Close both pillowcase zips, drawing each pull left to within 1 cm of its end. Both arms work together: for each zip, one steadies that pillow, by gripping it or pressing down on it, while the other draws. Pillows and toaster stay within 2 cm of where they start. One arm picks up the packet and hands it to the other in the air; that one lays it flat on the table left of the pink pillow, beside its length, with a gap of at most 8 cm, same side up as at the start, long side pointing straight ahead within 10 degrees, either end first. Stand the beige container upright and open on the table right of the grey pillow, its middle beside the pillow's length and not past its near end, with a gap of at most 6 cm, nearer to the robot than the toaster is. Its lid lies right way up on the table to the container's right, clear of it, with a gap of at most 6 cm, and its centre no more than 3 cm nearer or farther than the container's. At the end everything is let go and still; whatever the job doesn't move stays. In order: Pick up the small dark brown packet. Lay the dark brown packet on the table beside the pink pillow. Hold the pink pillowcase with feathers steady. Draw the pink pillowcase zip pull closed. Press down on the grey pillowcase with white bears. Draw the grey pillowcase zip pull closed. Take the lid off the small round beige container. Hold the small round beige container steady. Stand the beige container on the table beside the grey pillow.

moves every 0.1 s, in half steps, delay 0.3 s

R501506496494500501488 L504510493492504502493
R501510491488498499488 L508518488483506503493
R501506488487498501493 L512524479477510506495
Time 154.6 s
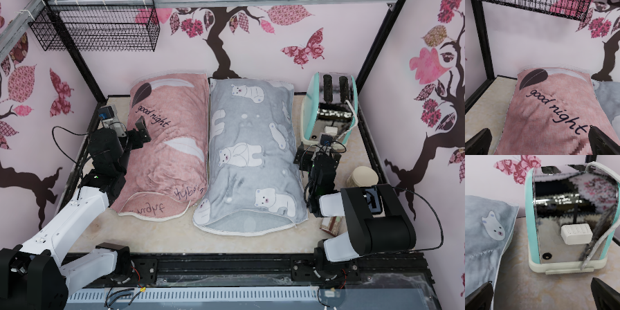C556 R568688386518521596598504481094 L417653386488516598598486514093

R502494489490500501500 L515518474474512507500
R501492491492498502500 L518506469474516507500
R501494491490498501500 L521500466471518507500
R502492489487498501500 L522502460468518508500
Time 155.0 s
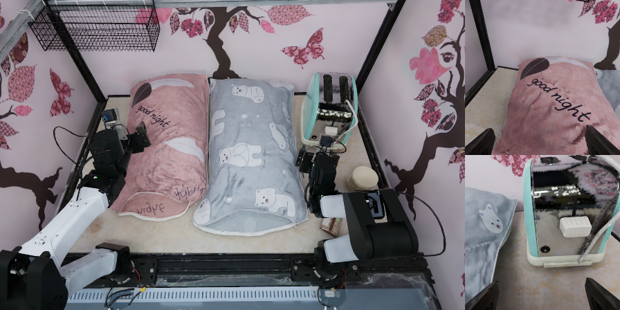C556 R569689385518526595598503481083 L417658384490526596599489513087

R501490488484498502500 L523506455466520508500
R502484487483498503500 L525510452463522509500
R501484484483498503500 L526514450460522509500
R503486481481498504500 L528514447458524508500
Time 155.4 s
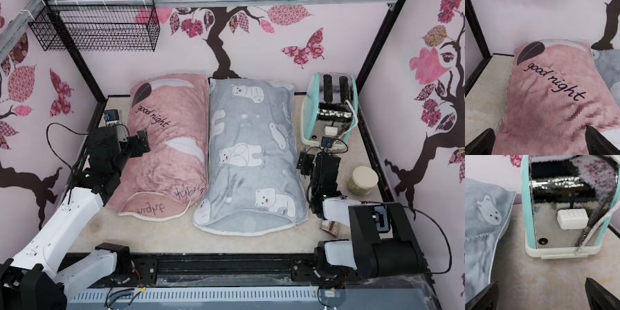C556 R569690382517532593598501482083 L419659379495539592599493508087

R503488478479498503500 L528516444457524510500
R504486476478498504500 L529520442454524510500
R502484475478496504500 L529524440452526511500
R502484472478496504500 L528524437449526511500
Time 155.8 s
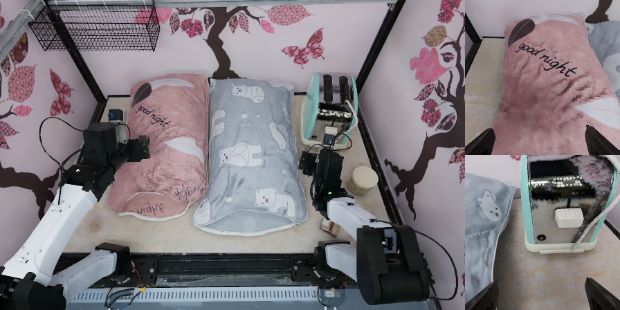C556 R570687379516539591598501482083 L422660373502554584600497499087

R501484469476496503500 L526522433447526510500
R501484467473496504500 L528520430447528510500
R502482465473496504500 L529522425444528511500
R502480461472498505500 L529518428447528510500
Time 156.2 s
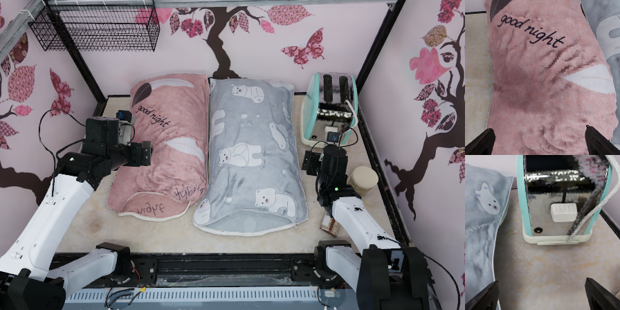C556 R570685376515548587599501483083 L426662366508572569599501488087

R503482456471498504500 L529514435452526511500
R502482453469498506500 L523508451463522509500
R505484450469498506500 L517502463472516505500
R504486447467500507500 L510500475483510503500
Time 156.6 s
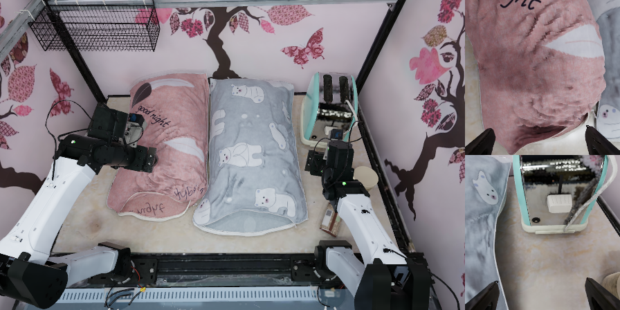C556 R571682371513558580599501483083 L431664359511587549597501475087

R505488443465500505500 L505496482490506501500
R502488439464502507500 L504496486494504501500
R505494436460504509500 L504494491
R505500428456506511500 L504492493
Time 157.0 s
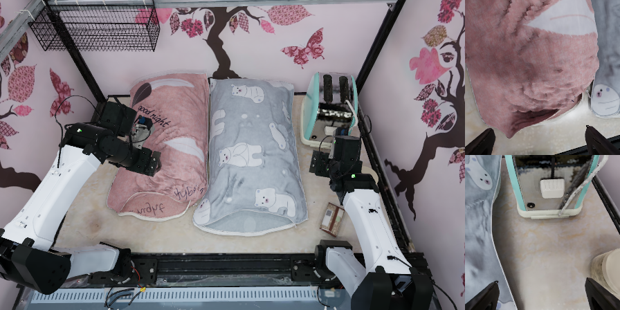C556 R573679365512570571598502482083 L433665355511592537595501469087

R505504424455510513500 L502492494
R505506417451512515500 L502492494
R504506411450514517500 L503492495
R506506405447518518500 L502492497
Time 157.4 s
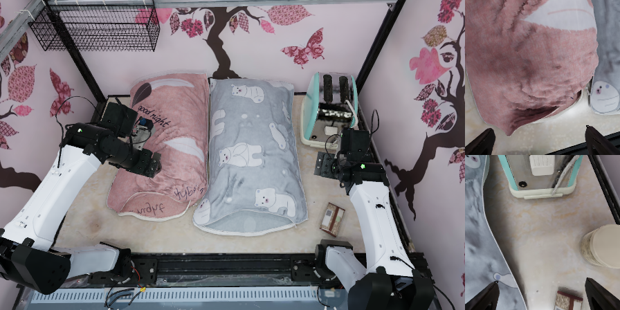C556 R574677358511581557598502478083 L434665354511593535595500468087

R504504401444518518500 L502492497
R504504397441520520500 L502492497
R507504396439520519500 L502492497
R512534414450520517500 L502492497
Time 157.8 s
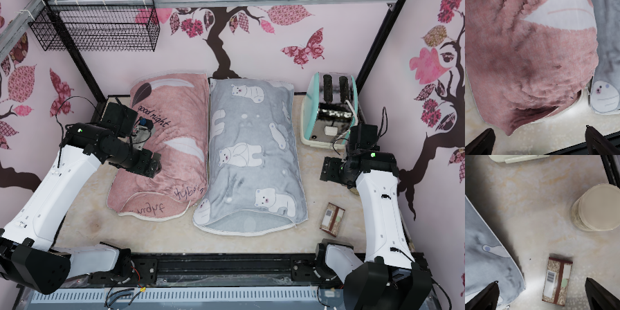C556 R577678347509593536595502470083 L434665354511593535595500468087

R516564436462516513500 L502494497
R508582452476510510500 L502498497
R497588464483502508500 L501500496
R493564478492498504500
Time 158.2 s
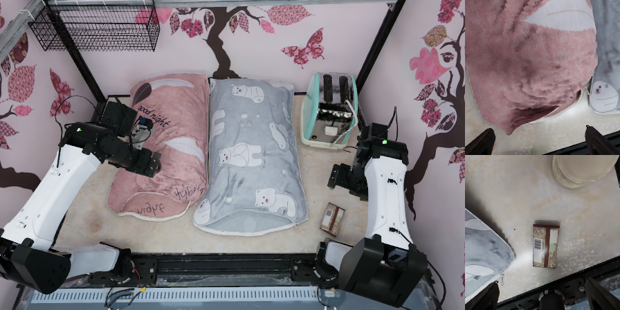C556 R580681336505599510590500457083 L434664354511593535595500468087

R495540487496496502500
R497518493
R496506495
R497500493
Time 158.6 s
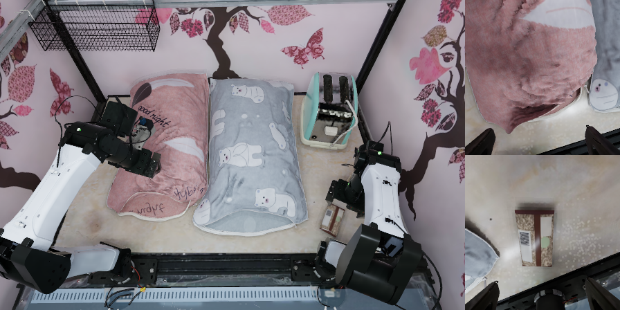C556 R580694329501600499588499453083 L434664353511593534595500467087

R496500492
R495500489
R493500488
R495500487
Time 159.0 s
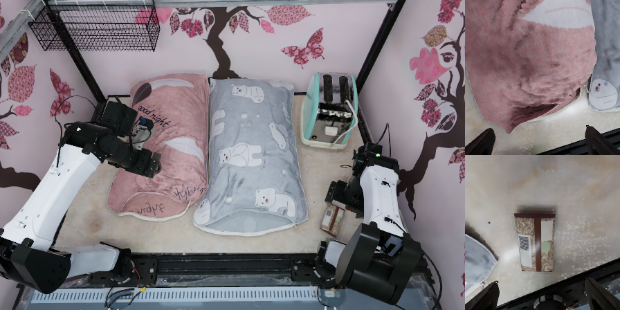C556 R581696330501600500589499454083 L434664353512593534594500467087

R495500487
R495500487
R495500487
R493498488
R495498489
R496500492
R496500492
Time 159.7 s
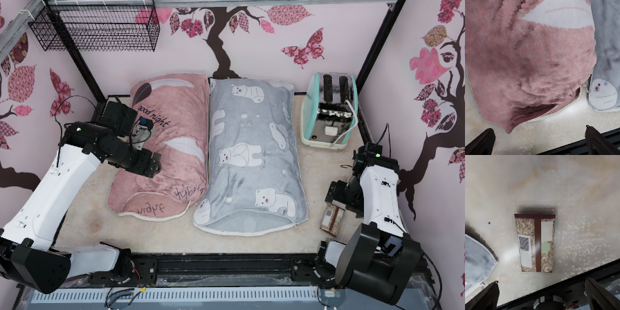C556 R581696330501600500589499454083 L434664353512593534594500467087

R496500492
R496500492
R496500492
R496500492
R496500492
R496500495
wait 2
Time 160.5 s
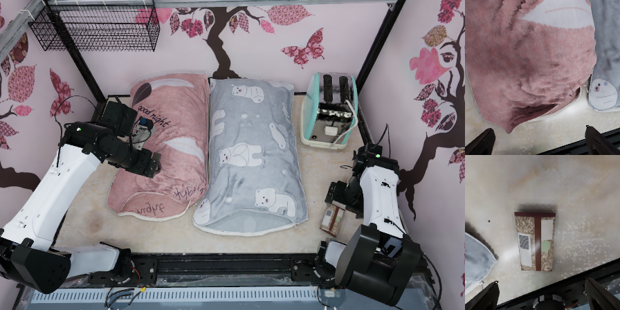C556 R580695329501600500589499455083 L434664353512593534594500467087

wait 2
R499510509503504499500
R499520519506508499500
R497536522506508499500
R494544527506506499500
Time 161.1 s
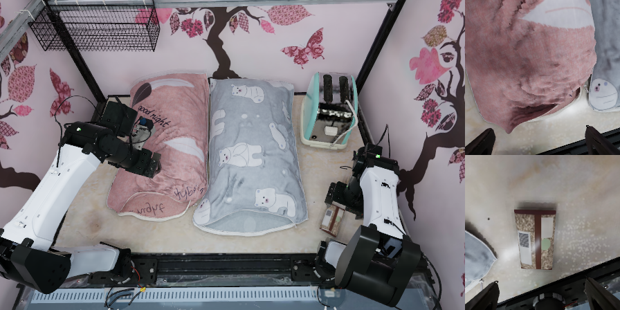C556 R580696329500600499589499455083 L434664353512593534594500467087

R496548524506504499500
R499546523506504499500
R503544521507504497500
R503544521507504497500
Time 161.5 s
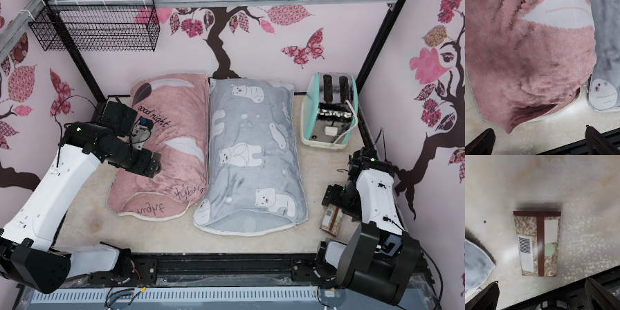C556 R579701329500600499589499454083 L434664353512593534594500467087

R504544519507504497500
R504542519507502497500
R505536518506502499500
R503532517
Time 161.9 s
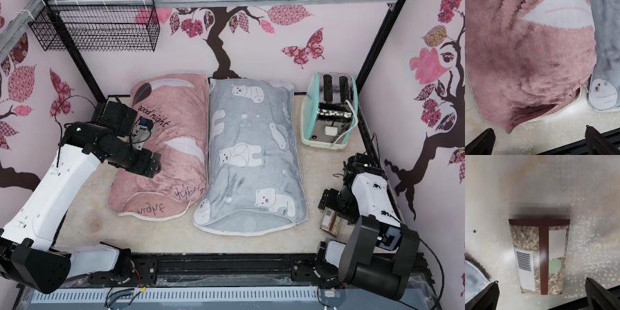C556 R578708329500600499588500453083 L434664353512593534594500467087

R502528511503502499500
R502526508
R502516508
R502510511
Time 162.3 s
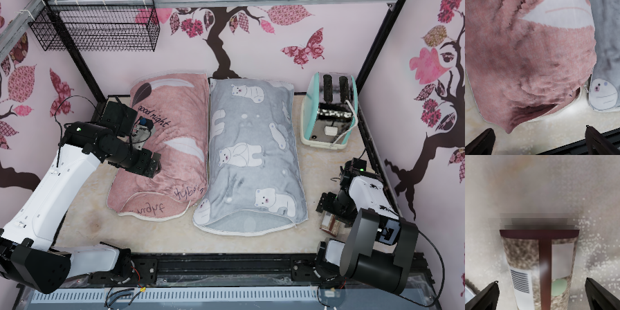C556 R578714329500600499588500453083 L434664353512593534594500467087

R502504511
R502504508
R502504508
R501504506
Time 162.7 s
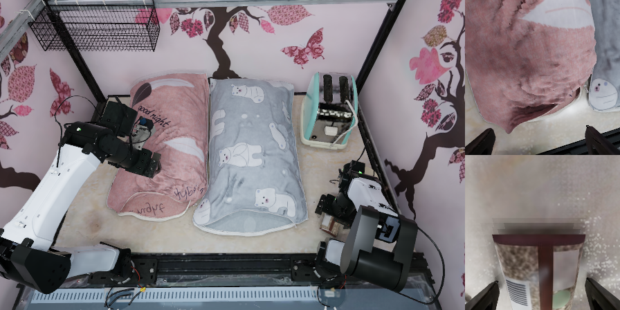C556 R578716329500600499588500453083 L434664353512593534594500467087

R501504506
R501502506
R501502506
R500502507
R500502507
R502502508
R503502507
R502502508
R502502508500502500460
R503502507500502500460
R502502508500502500460
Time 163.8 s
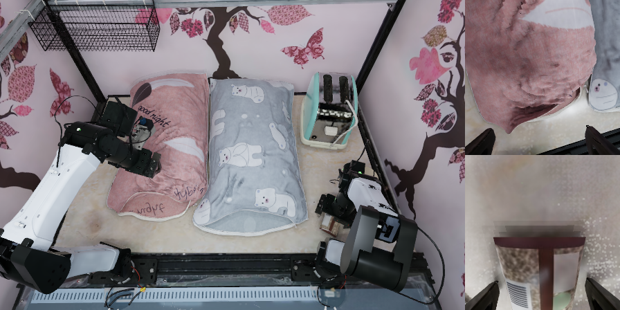C556 R578717329500600499588500453083 L434664353512593534594500467087

R502502508501502498460
R502502508501502498460
R502500508501502498460
R502500508501502498460
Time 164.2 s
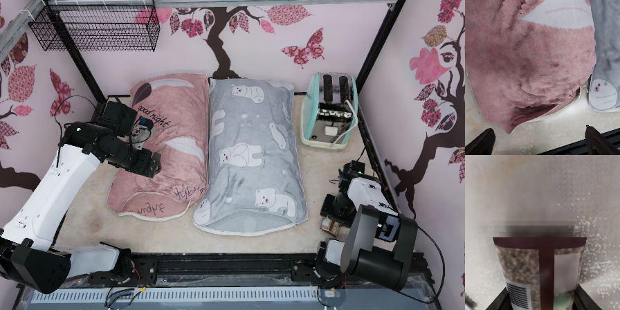C556 R578717329499600499588500453050 L434664353512593534594500467087

R502502508
R502502508
R502500508 L514498497506504494500
R502500508 L527496496511508491500
R502500508 L559494480522516481500
R502500508 L584500465528522476500
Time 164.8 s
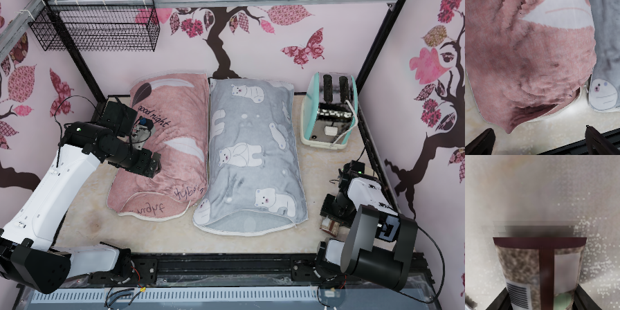C556 R578717329499600499588500453050 L434664353512593535594500467087

R502502508 L605506448535528470500
R503502507 L614502444538530465500
R498488499497502501490 L613500446539528464500
R493474488492502502490 L609496453538524465500
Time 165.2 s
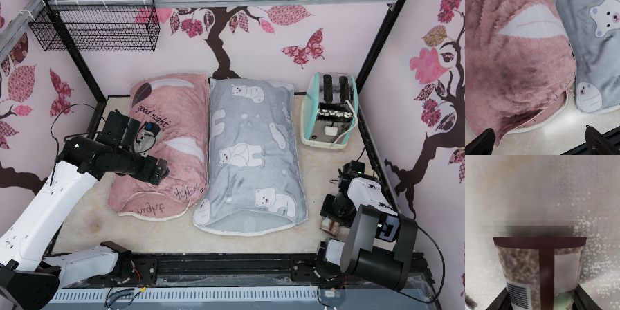C556 R578717329500600499588500453050 L443662348524586544590498456087

R489440488491504503490 L602496460537520467500
R487410491492504502490 L598494465536518469500
R484384499496516499490 L591492469533516469500
R478376497496526499490 L586490469531514468500
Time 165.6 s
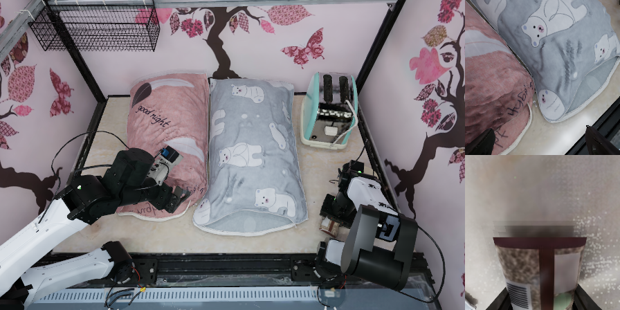C556 R577716328499600496588499452050 L461663335550571550575493434087

R465378498494546498490 L579488471528514468500
R454382500494560498490 L576488469528514468500
R433404503497560498490 L574488475525512471500
R420428504498558499490 L573488477523514472500
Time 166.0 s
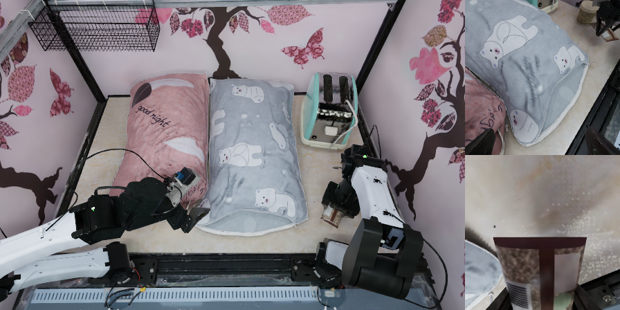C556 R575699332500600498585499447050 L476664325567556549562495421087

R400460498497552501490 L575496493520510477500
R391478497497550501490 L577508504516510484500
R381484497500548500490 L571524519510504492500
R375484503500548500490 L565530529507502497500
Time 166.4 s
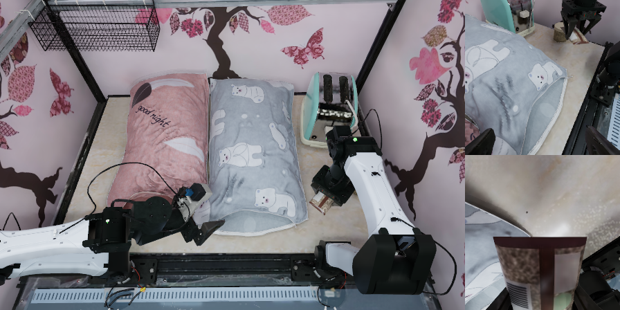C556 R563684335500600500573500432050 L487663318578542546552496415087

R371482505502546501490 L546530528504500498500
R370484507503542499490 L531526526503498499500
R389486507504536501490 L517512514
R408486508504530501490 L510508507
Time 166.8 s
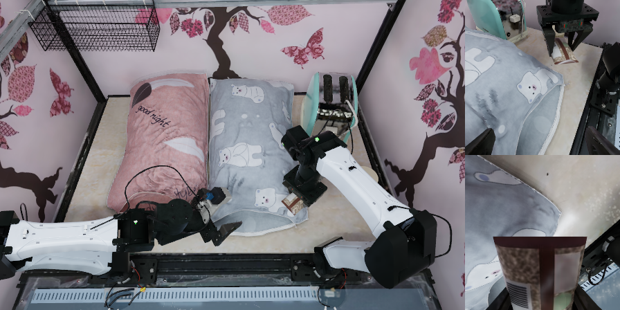C556 R542683333501600497564497423050 L497669320580541545550499413087

R437488511506524502490 L504506505
R454488510504518501490 L504508505
R474490509504512501490 L502510504
R487490508503508499490 L502510504
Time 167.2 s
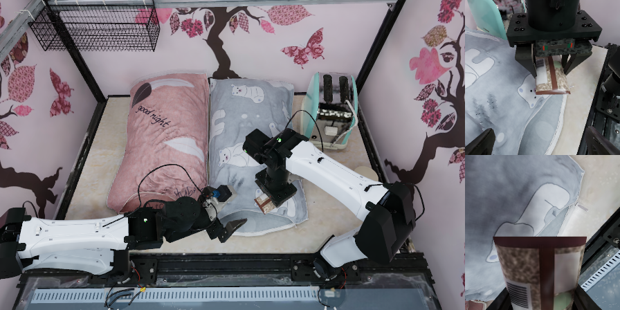C556 R524682333501600497555497417050 L500670323579540546550500414087

R496492507503506499490 L502512504
R497492508 L502512504
R498492506 L502512504
R498492506 L502512504
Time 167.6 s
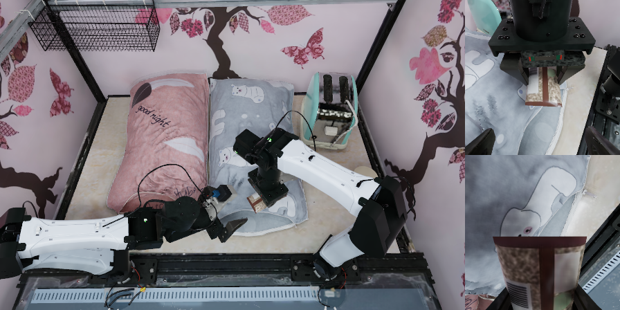C556 R520682333501600498551497414049 L500670323580539546550499414087

R498492506 L502512504
R498492506 L499512504
R498492506 L498510503
R499494504 L497510501
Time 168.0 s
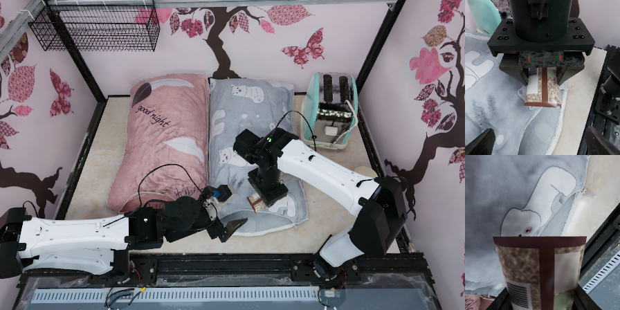C556 R520682333501600498550497413049 L500670323580539546550499414087

R501496503 L497506501
L497508501
R504500501 L498508499
R504500501 L498508499
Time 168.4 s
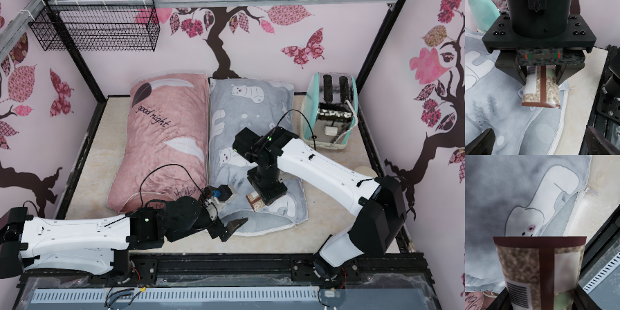C556 R519681334500600498550499413049 L500670323580539546550500414087

R506500499 L497508501
R506500499 L498508499
R506500499 L498508499
R504500501 L497508501
R506500499 L498508499
R504500501 L498508499
R504500501 L509508504
R504500501 L522510510500502500500
R504500501 L538516518
R504500501 L548510525
R504500501 L554506527
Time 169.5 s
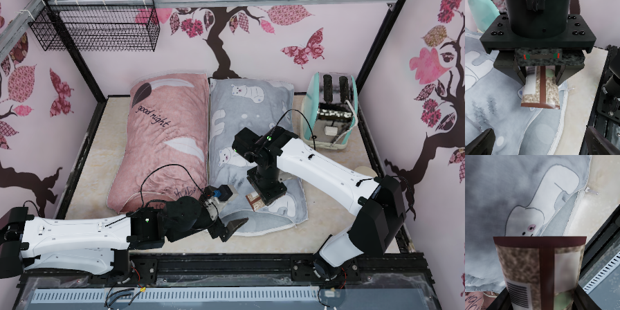C556 R519681334500600498550498413049 L501671323579539546550500414087

L556496528500502493500
L548492525502500494500
L543492522501500496500
L530486513
